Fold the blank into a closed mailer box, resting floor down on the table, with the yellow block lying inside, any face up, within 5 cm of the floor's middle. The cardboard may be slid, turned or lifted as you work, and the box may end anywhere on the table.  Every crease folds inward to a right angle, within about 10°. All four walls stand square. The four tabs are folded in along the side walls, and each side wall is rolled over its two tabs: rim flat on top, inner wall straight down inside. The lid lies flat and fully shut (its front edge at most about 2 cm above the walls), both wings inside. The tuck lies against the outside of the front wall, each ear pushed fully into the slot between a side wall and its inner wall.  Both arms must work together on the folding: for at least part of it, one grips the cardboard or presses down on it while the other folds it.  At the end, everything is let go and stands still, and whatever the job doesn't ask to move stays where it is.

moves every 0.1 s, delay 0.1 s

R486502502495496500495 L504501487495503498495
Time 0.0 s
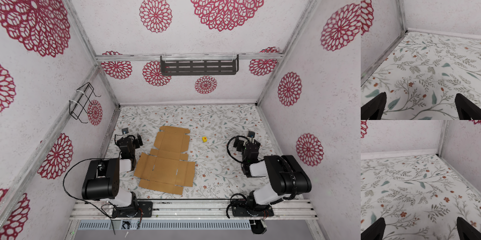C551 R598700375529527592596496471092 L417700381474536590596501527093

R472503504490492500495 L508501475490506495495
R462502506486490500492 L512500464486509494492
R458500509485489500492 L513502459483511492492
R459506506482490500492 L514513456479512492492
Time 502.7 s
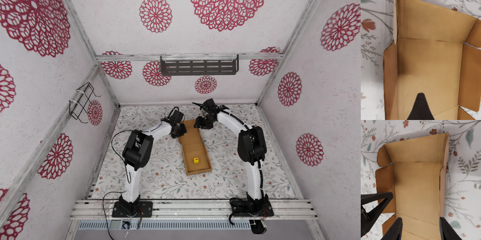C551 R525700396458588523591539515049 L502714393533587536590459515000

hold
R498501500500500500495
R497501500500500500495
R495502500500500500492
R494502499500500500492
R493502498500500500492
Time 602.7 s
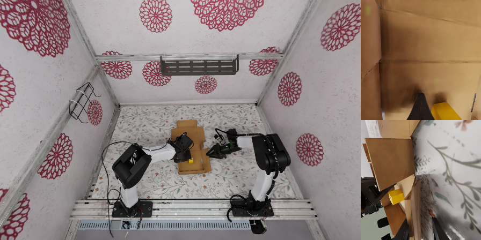C551 R539718354418557497557582501029 L505722352525593526595471509000

R500497501501499512500 L496511494497500502500
R500496501501499512500 L496511494497500502500
R499496501501499511500 L496510494497500502500
R499496500500499510500 L496511494497500502500
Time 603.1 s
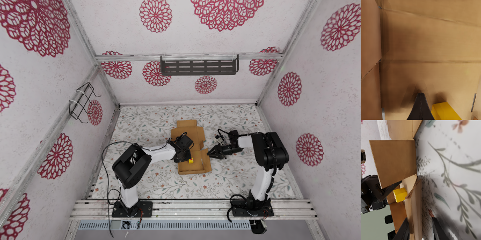C551 R539718355412548497548588501029 L505722352525593527595471509000

R499496500501500507500 L496511494497500502500
R499497500501500505500 L496510494497500502500
R498497501501500503500 L496511494497500502500
R498496501 L496511494497500502500
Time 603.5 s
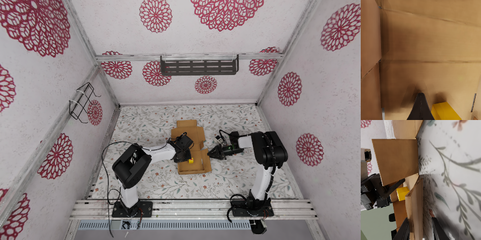C551 R539718354410543497543590501029 L505722352525593527595471509000

R498497501 L496511494497500502500
R499497501 L496511494497500502500
R499497500 L496510495497500502500
R499497500 L495511494497500502500
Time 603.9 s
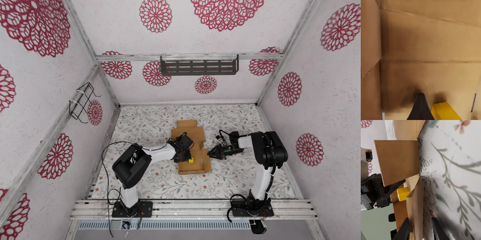C551 R539717355410543497543590502029 L505722352525593527595471509000

R499497500 L496510494497500502500
R499497500 L496511494497500502500
R499497500 L496511494497500502500
R499497500 L496511494497500502500
R499497500 L496511494497500502500
R499498500 L496511494497500502500
L496511495497500502500
L495511494497500502500
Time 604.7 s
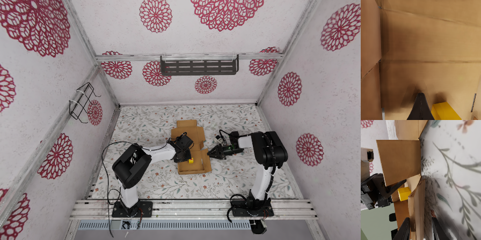C551 R539717354409542497542591502029 L505722352525593527595471509000

L496510494497500502500
L496511494497500502500
R501496501500500496495 L496511494497500502500
R502493501500500491495 L496510494497500502500
R504489501501500487500 L496510494497500502500
R505486504503500484500 L496511494497500502500
R505487505504500482500 L496511494497500502500
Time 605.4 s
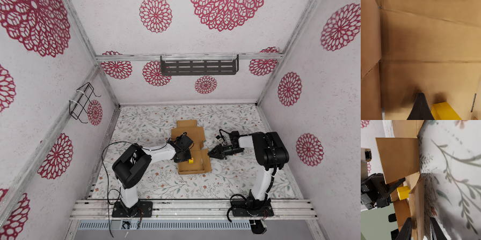C551 R540716354411546497546589501025 L505722352525593527595471509000

R505492503502500480500 L496511494497500502500
R505496501501500479500 L496511494497500502500
R506497501501500479500 L496511494497500502500
R507496502502500479500 L496511494497500502500
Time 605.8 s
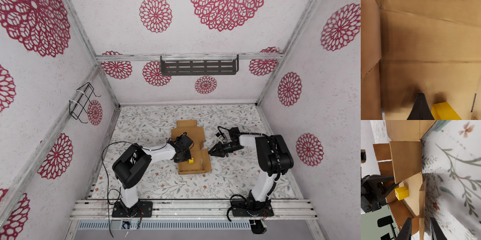C551 R541713355419559498559581503025 L505722352525593527595471509000

R508495503502500479500 L495510495497500502500
R505497503502501483500 L496511494497500502500
R501499503502501488500 L496511494497500502500
R498501502502501492500 L496511494497500502500
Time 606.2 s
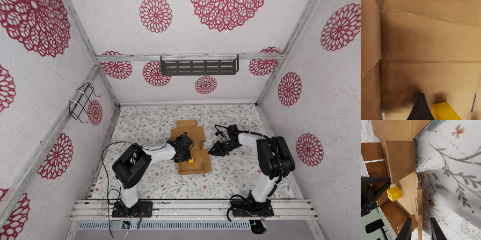C551 R542713355429570497570571504025 L505722352525593527595471509000

R496501503502501494500 L496511494497500502500
R498500503502501495500 L496511494497500502500
R499499504503501496500 L496510494497500502500
R501498504503501496500 L496511494497500502500
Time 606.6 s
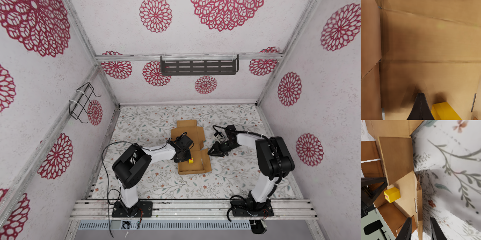C551 R540714354431572496572569503025 L505722352525593527595471509000

R501498504503501496500 L495511494497500502500
R501498503503500497500 L495511494497500502500
R501498503503500497500 L496510494497500502500
R501498503503500497500 L496511494497500502500
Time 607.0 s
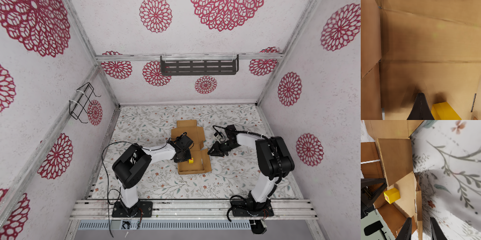C551 R541714354431572497572569502025 L505722352525593527595471509000

R501498503503500497500 L496511494497500502500
R501498503503500497500 L496511494497500502500
R501498503503500497500 L496511494497500502500
R500498503503500497500 L496511494497500502500
R500497502503500498500 L496510494497500502500
R500497502 L496510494497500502500
R500498502 L496511494497500502500
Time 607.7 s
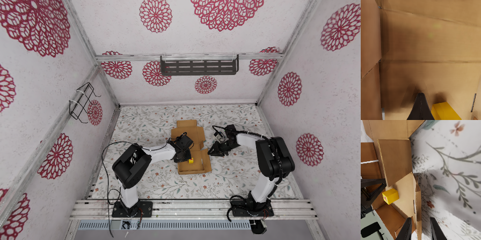C551 R541714355432574498574568503025 L505722352525593527595471509000

L496511494497500502500
L495511494497500502500
R499499501500500499495 L495511494497500502500
R497500500500500499495 L496511494497500502500
R496500500500500499494 L496511494497500502500
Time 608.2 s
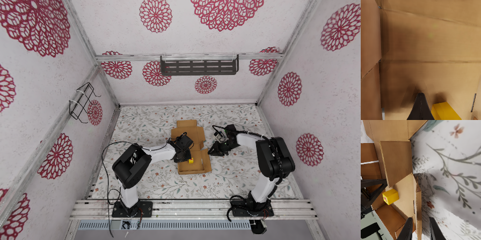C551 R541714355433574498574567504022 L505722352525593527595471509000

R496500501501500499495 L496511494497500502500
R497500501501500499494 L496510494497500502500
R497501502501501499495 L496511494497500502500
R498501501 L496511494497500502500
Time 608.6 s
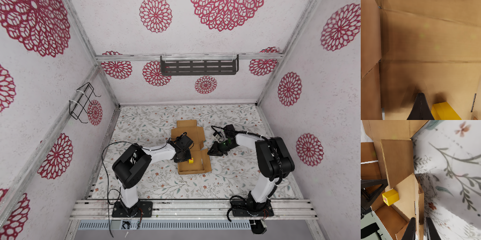C551 R540714355433575498575567504014 L505722352525593527595471509000

R498501501 L496510494497500502500
L495511494497500502500
L495511494497500502500
L496511494497500502500
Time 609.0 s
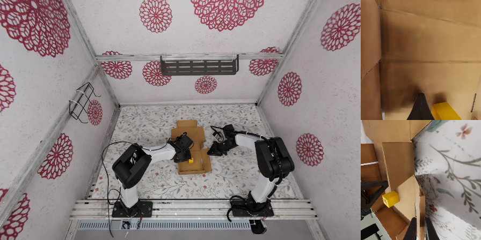C551 R539714355434575499575566504013 L505722352525593527595471509000

L496510494497500502500
L496511494497500502500
L496511494497500502500
L496511494497500502500
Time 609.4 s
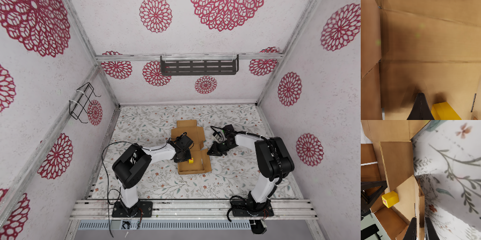C551 R539715355434575499575566504012 L505722352525593527595471509000

L496510494497500502500
L496510494497500502500
L495511494497500502500
L495511494497500502500
L496511494497500502500
L496511494497500502500
R500500500500500500495 L496510494497500502500
R500500500500500500495 L496511494497500502500
R500500500500500500495 L496511494497500502500
R499500500500500501495 L496511494497500502500
R499500500500499501495 L495511494497500502500
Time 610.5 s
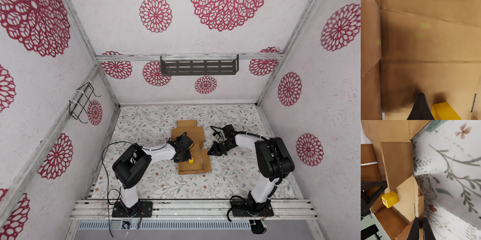C551 R539715355434575499575566504006 L505722352525593527595471509000

R499500500500500500495 L495511494497500502500
R499500500500500500507 L496511494497500502500
L496511494497500502500
L496511494497500502500
L496511494497500502500
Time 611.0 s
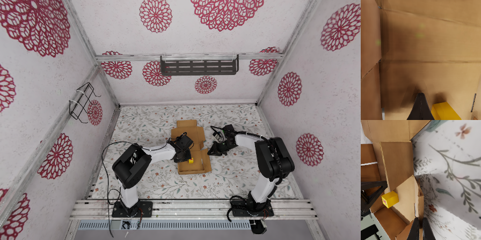C551 R539715355434575499575566504006 L505722352525593527595471509000

L496511494497500502500
L496511494497500502500
L495511494497500502500
L496511494497500502500
L496511494497500502500
L496511494497500502500
L496511494497500502500
L496510494497500502500
L496511494497500502500
L496511494497500502500
L496511494497500502500
R499499500500499501500 L495511494497500502500
R498498500 L495511494497500502500
R497497499 L496510494497500502500
R497496499499500502500 L496511494497500502500
R496495499 L496511494497500502500
R495494499 L496510494497500502500
R494493499499499503500 L496511494497500502500
R493492499499499503500 L496511494497500502500
R492492499499499504500 L496511494497500502500
R491491499499499504500 L495511494497500502500
R490490499499499505500 L495511494497500502500
R489489499499499505500 L496511494497500502500
R488489499499499506500 L496511494497500502500
R487488499499499506500 L496511494497500502500
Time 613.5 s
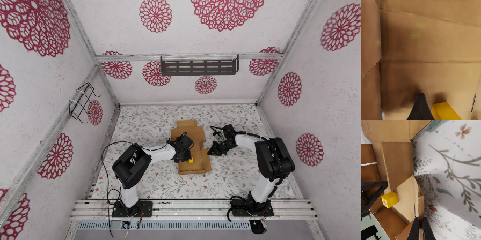C551 R539715355435576499576565504006 L505722352525593527595471509000

R486488499499499507500 L496511494497500502500
R485487499499499507500 L496511494497500502500
R484487499499499507500 L496510494497500502500
R483487499499499508500 L495511494497500502500
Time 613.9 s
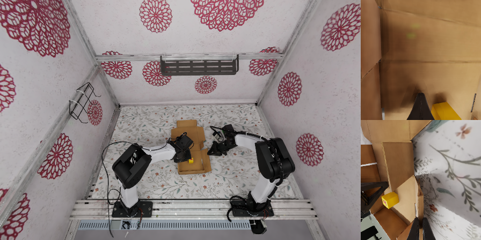C551 R539714355436576500576564503006 L505722352525593527595471509000

R484487499499498508500 L496511494497500502500
R484487499499498509500 L496511494496500502500
R484488499499498509500 L496511494496500502500
R484488499499498509500 L496511494496500502500
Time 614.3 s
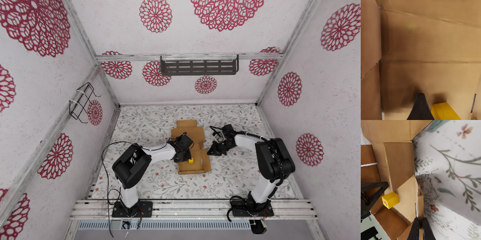C551 R538714355436577500577564503006 L505722352525593527595472510000

R485488499499498509500 L496511493496500502500
R485488499499498509500 L496511493496501502500
R485488498499498509500 L496511493496501502500
R485488498499498509500 L497511493496501502500
R485488498499498508500 L497511493496501502500
R485488498499498508500 L497511493496501502500
R486488498499498508500 L497511493496501502500
R486488498499498508500 L497511493496501502500
R486488498499498508500 L497511493496501501500
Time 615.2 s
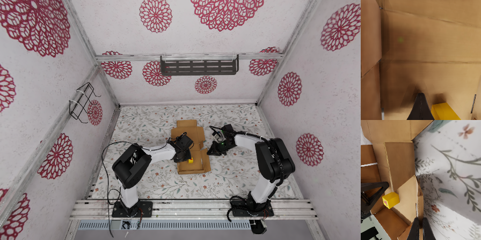C551 R538714355436577500577564503006 L505722352525593527595472510000

R486488498499498508500 L497511493496501501500
R486488498499498508500 L497511493496501502500
R486488498499498508500 L497511493496501502500
R486489498499498508500 L497511493496501501500
R487489499499498508500 L497511493496501501500
R487489499499497508500 L497511493496501501500
R487489498499497508500 L497511492496501501500
R487489499499497508500 L497511493496501501500
R487489499499497508500 L497511493496501501500
R487489499499497508500 L497511492496501501500
R487489499499497508500 L497511492496501501500
R487489498499497508500 L497511493496501501500
R487489499499497508500 L497511492496501501500
R487489499499497508500 L497511492496501501500
R487489499499497508508 L497511492496501501500
R487490499499497508500 L497511492496501501500
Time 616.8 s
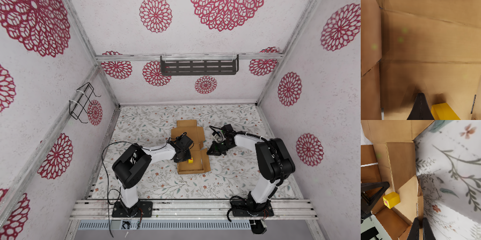C551 R538714355436577500577564502006 L504722353525593528595472510000

R487490498499497508500 L497511493496501501500
R487490499499497508500 L497511492496501501500
R487490499499497508500 L497511492496501501500
R487490499499497508500 L497511492496501501500
R487490499499497508500 L497511493496501501500
R487490499499497508500 L497511492496501501500
R488490499499497508500 L497511492496501501500
R487490499499497508500 L497511492496501501500
R487490498499497508500 L497511492496501501500
R487490499499497508500 L497510493496501501500
R487490499499497508500 L497511492496501501500
R488490499499498508500 L497511492496501501500
R488490499499497508500 L497510493496501501500
R487490499499497508500 L497511492496501501500
R487490499499497508500 L497511492496501501500
R488490499499497508500 L497511492496501501500
R488490499499497508500 L497511492496501501500
R488490499499497508500 L497511492496501501500
R488490499499497508500 L497511492496501501500
R487490499499497508500 L497511492496501501500
R488490499499497508500 L497511493496501501500
R488490499499497508500 L497511493496501501500
R488490499499497508500 L497511492496501501500
R488490499499497508500 L497511492496501501500
R487490499499497508500 L497511493496501501500
R488490498499497508500 L497511492496501501500
R488490499499497508500 L497511492496501501500
R488490499499498508500 L497510492496501501500
R488490499499497508500 L497511492496501501500
R488490499499497508500 L497511493496501501500
R488490499499497508500 L497511492496501501500
R488490499499497508500 L497511492496501501500
R488490499499497508509 L497511493496501501500
R488490498499497508500 L497511492496501501500
R488491499499497508500 L497511492496501501500
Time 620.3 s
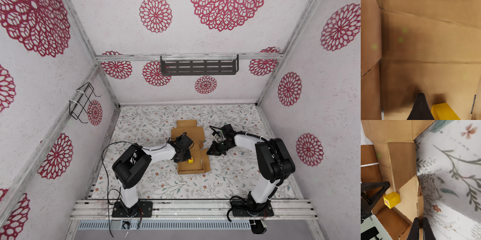C551 R537713355435576500576565502006 L504722353525593528595472510000

R489492499500498507500 L497511492496501501500
R490492499500498506500 L497511493496501501500
R491493499500498506500 L497511492496501501500
R492495499499498505500 L497511492496501501500
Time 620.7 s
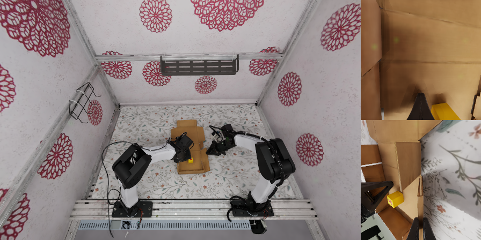C551 R536713355434575500575566503007 L504722353525593528595472510000

R492495499499498505500 L497511493496501501500
R493495499499498505500 L497510493496501501500
R493495499499498505500 L497511492496501501500
R493495499499498505500 L497511492496501501500
R493495499499498505500 L497511492496501501500
R493495499499498505500 L497511493496501501500
R493496499499498505500 L497511492496501501500
R494496499500498504500 L497511493496501501500
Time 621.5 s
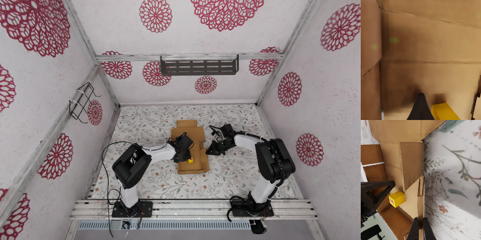C551 R536712355432574500574568503007 L504722353525593528595472510000

R496498499499499503500 L497511492496501501500
R497498499 L497511493496501501500
R497499499 L497511493496501501500
R498499499 L497511492496501501500
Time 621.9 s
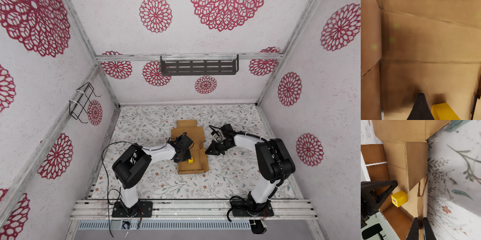C551 R535711355431572500572569503007 L504722353525593528595472510000

R498499499 L497511492496501501500
R498499499 L497511492496501501500
R498499499 L497511492496501501500
R498499499 L497511492496501501500
R498499499 L497511493496501501500
L497511492496501501500
L497511492496501501500
L497511493496501501500
L497511493496501501500
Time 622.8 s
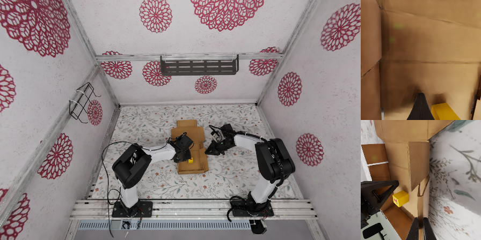C551 R535711355430572499572570503008 L504722353525593528595472510000

L497511492496501501500
L497511492496501501500
L497511492496501501500
R501502500 L497511492496501501500
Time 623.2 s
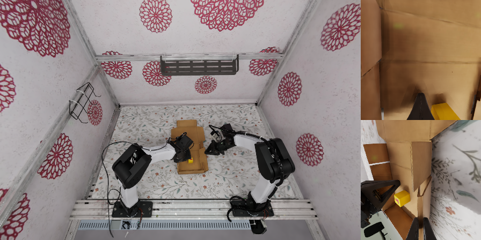C551 R534711355430571499571570503008 L504722353525593528595472510000

R502502500 L497511492496501501500
R503502500500500502500 L499507496497501501500
R504503500500500505500 L501505499499500500500
R504503500500500506500 L501504500
R505504500500500508500 L501505499
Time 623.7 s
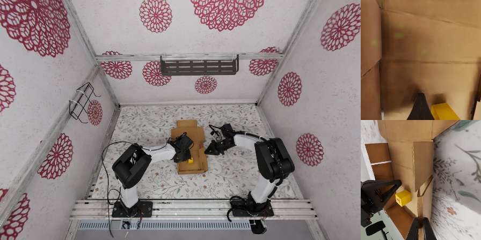C551 R534711355428569498569572503008 L505722353525593528595472510000

R507505500500500510500 L501505499
R507506500500501511500 L501505499
R508507500500501512500 L501505499
R508507500501501511500 L501505499
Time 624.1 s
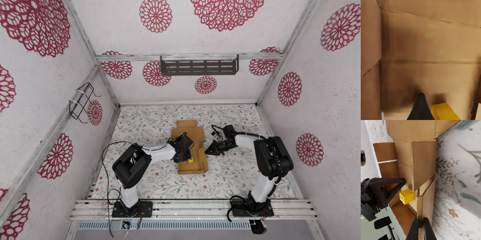C551 R534711355421561497561579503008 L505722353525593528595472510000

R508508500501501511500 L501505499
R508508500501501511500 L501505499
R508508500500501511500 L501505499
R507509500500501511500 L501505499
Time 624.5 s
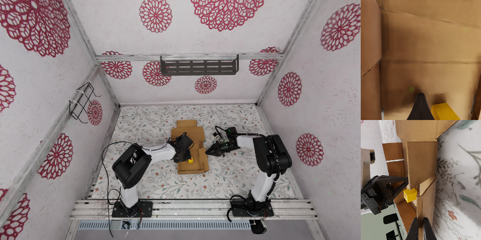C551 R535711355413550496550587502008 L505722353525593528595472510000

R507509500500501511500 L501505499
R507509500501502507500 L501505499
R506508499501502502500 L501505499
R505508499 L501505498
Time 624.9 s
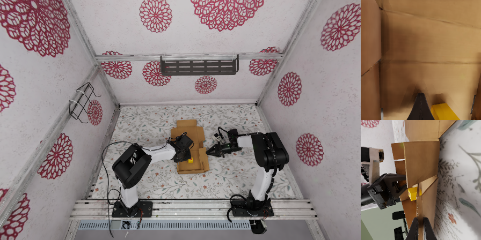C551 R536712355408539496539592501008 L504722353524593528596472510000

R505508499 L501505498
R505508499501502498500 L501505498
R505508499501502497500 L501505498
R505508499501502497500 L501505498
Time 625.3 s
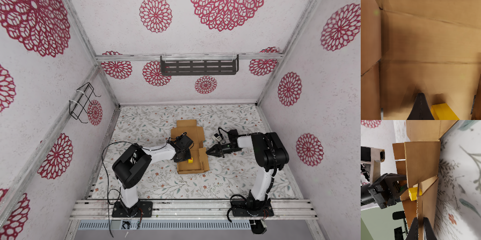C551 R536712355407538496538593502008 L504722353524593528596472510000

R506508499500501497500 L501505498
R506508499500501497500 L501505498
R506508499500501497500 L501505498
R505508499501501497500 L502505498
R505508499500502497500 L501505498
R505508499500502497500 L501505498
R504506499500502497514 L501504499
R503504499500502497510 L501505499499500500500
